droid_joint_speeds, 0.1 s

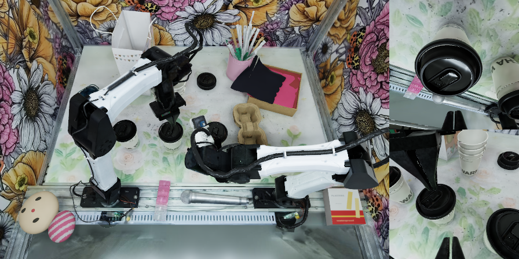R joints 85 75 54 -30 45 45, 143 12 196, 74 40 -55, 43 -90 -8, 5. L joints -37 104 98 -91 14 -66, 217 86 177, -25 -12 -96, 48 -88 -1, 4. Camera -183 24 889, 46 -2 -89, 0 -100 2

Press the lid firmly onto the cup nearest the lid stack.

[-1.05, 0.87, 1.49, -1.99, -1.21, 0.07, 0.96, 0.00, 0.00, 0.00, 0.00, 0.00, 0.00, 0.95]
